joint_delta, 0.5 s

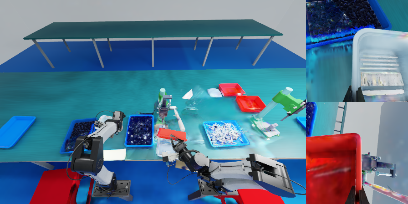R joints 69 71 14 66 36 -107, 209 -42 236, 84 54 12, -21 11 97, 6. L joints -4 92 54 -35 -44 -78, 325 401 105, 26 67 -69, 96 -22 15, 6. Camera -107 59 876, 68 0 -74, -1 -100 -1

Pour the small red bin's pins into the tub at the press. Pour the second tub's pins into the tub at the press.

R507517476513477475494 L500500500500500500494
